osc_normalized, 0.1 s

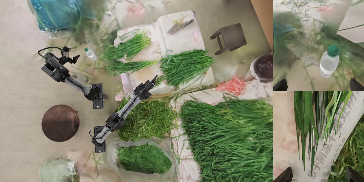R 393 194 292, 20 14 -97, 58 -82 0, 80. L -183 561 273, 58 66 -48, 76 -65 1, 92. Camera 305 109 1439, 2 7 -100, 100 -7 1

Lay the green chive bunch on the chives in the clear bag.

[0.004, -0.004, -0.003, -0.007, 0.001, 0.001, 0.17, 0.003, 0.001, -0.084, 0.033, -0.027, -0.001, -1.00]
